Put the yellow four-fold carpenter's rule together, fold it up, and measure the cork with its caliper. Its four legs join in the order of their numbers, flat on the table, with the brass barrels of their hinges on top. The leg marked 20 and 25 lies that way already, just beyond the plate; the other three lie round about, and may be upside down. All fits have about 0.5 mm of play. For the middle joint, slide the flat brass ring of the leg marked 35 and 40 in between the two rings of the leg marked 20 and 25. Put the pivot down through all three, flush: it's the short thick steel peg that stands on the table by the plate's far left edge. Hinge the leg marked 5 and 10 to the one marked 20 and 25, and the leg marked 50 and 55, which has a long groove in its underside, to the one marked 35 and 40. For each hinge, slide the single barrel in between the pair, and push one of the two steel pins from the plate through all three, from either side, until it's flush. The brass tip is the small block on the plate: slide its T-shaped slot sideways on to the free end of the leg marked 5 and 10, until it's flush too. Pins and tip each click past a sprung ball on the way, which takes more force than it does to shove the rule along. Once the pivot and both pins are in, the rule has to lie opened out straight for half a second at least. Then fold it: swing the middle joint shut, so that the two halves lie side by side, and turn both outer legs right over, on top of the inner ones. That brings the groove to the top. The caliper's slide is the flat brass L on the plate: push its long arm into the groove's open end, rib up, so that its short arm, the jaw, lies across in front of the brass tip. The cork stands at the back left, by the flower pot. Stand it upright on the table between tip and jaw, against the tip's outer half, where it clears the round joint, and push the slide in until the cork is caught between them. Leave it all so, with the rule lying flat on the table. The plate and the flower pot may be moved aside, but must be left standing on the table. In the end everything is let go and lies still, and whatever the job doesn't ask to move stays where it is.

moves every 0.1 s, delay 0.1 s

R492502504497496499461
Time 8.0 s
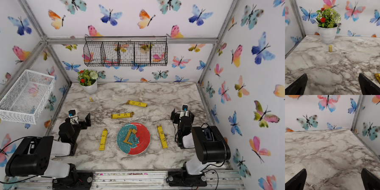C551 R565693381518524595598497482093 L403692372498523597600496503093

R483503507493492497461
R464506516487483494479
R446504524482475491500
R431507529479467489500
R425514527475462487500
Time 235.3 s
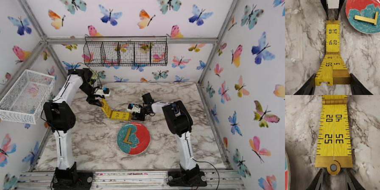C551 R481718383428569504509504600038 L441681387547588494489499401060

R505496500 L552505495499497499500
R512494499 L547511497500496502500
R529489497 L540517498500495505500
R543484494 L535521500501495507500
R560479492 L531526501501494508500
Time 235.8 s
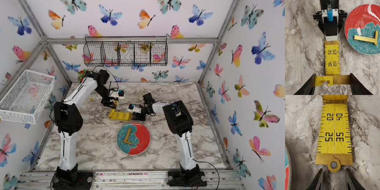C551 R486718382427569504509504600038 L461685384544590494487499401060

R565476491 L530532502500495508500
R566477487 L528538503500495507500
R565480483499497500500 L526543503500495507500
R562483479498496500500 L519544504500495507500
R559484477497496500500 L513543505500495508500
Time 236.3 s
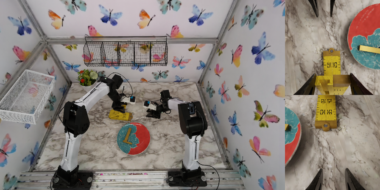C551 R513710384428568508512501599038 L474696383536593495487499401060

R545486477497495501500 L506539506500495507500
R532487479498495501500 L503536505500495507500
R515487483499495502500 L499533505500495506500
R505486488500496502500 L497532505500495507500
R500486492500497502500 L495532505500496507500
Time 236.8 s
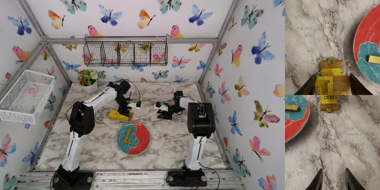C551 R526709380428569505510503599038 L479706382531595495488499401060

R500486494 L494532505501496507500
R500486495 L492528505501496506500
R500487495 L491524506501496506500
R500489496 L491519506500496505500
R500493497 L491516506500497504500
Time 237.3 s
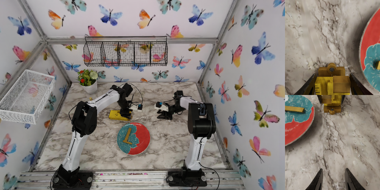C551 R526706379427568504508502600038 L480712382528596495488499401060

R500498498 L492513505500497504500
L492511505501497503500
L492510505501497503500
L492510505501497503500
L493508505500497503500
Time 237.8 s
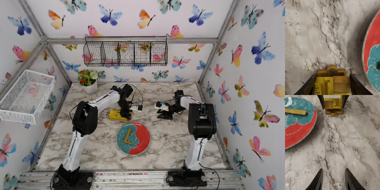C551 R526705378426567504508503600038 L479714382526596496489499401060

L494506504
L495504503
L497500503
L497499503
L498499502
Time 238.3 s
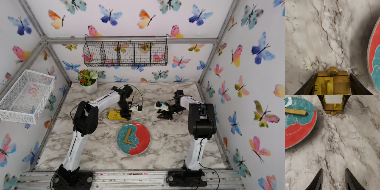C551 R526705378426567504508503600038 L478715383525597496491498400060

hold
hold
L500499500501501499519
L500499500501501499519
L502499499500501499511
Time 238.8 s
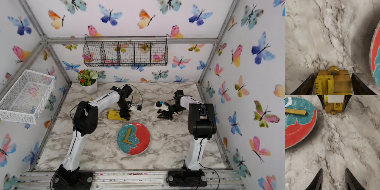C551 R526705378426567504508503600038 L476716384524597497493498400078

L506498497
L508498496
L507498497
L506498498
L505498498
L505498498
L503498499
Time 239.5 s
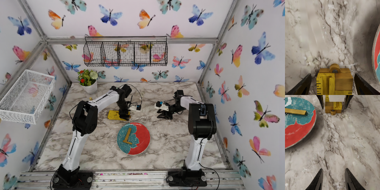C551 R526705379426567504508502600038 L476716384524597496493498400078

L502498500
L501498501
L501499501
hold
hold
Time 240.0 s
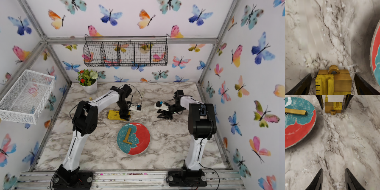C551 R526705379426567504508502600038 L477715383524597496492498400078

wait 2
L500494501500500497500
L501488501500500493500
L501479501500500489500
L501471500500500486500
L499465495501499488500
L500461489502499490500
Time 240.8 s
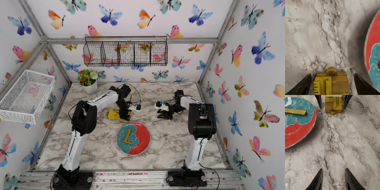C551 R526705379426567504508502600038 L478713382533594493491496400078

L502465478500492496500
L501471471498484501500
L501480470495469507494
L501487474493456513494
L498491482494445516488
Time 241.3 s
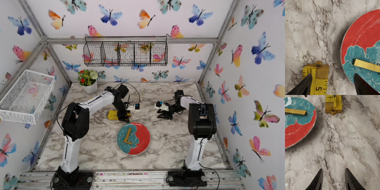C551 R526705379426567504508502600038 L479704371532594494511490401073

L493494488495437518488
L488495488498432518488
L487494489501430517488
L485494485504434515488
L485495484506439513488
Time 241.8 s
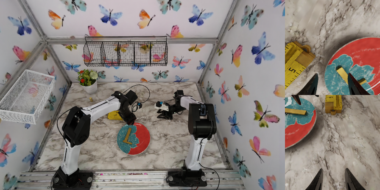C551 R526705379426567504508502600038 L481705364512599504574493434050

L485498480507452511489
L486501478507465508493
L486500481506477505500
L489498488507485503500
L493494499507490501500
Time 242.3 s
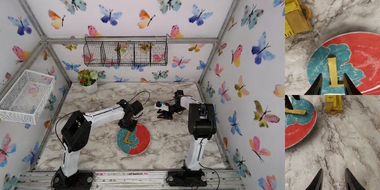C551 R526705379426567504508502600038 L478708352499600506594503466039

L494492505507493501500
L494492507507495501500
L494492506506497501500
L493492506506497501500
L493491505505498501500
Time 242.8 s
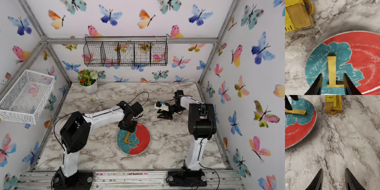C551 R526705379426567504508502600038 L478708353499600509595503470039

L494492504505498501500
L496495504503499501500
L497499502
L498502501
L499502500
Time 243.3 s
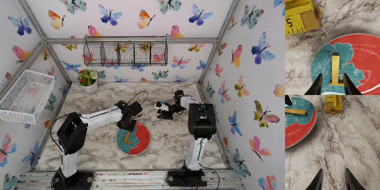C551 R526705379426567504508502600038 L477706354499599513596505471039

L500502499
L500502499
L500502499
L500502499
L500502499
L500502499
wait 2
L502510497499500499500
L503516495498501499500
L503519494497501498500
L505518496498501498500
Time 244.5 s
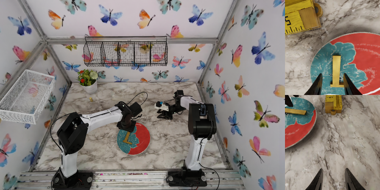C551 R526705379426567504508502600038 L476708353498599512596505471039

L506517498
L506517499
L505517499
L504516499
L504516499
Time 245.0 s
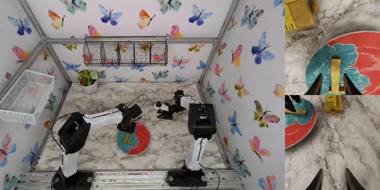C551 R526705379426567504508502600038 L477712353499599512596504471039

L504515499
L504513498
L504510498
L504508498
L503507498
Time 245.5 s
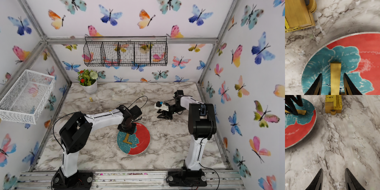C551 R526705379426567504508502600038 L477715353500599512596504471039

L503507497
L503507497
L502506497
L501504498
L500504499
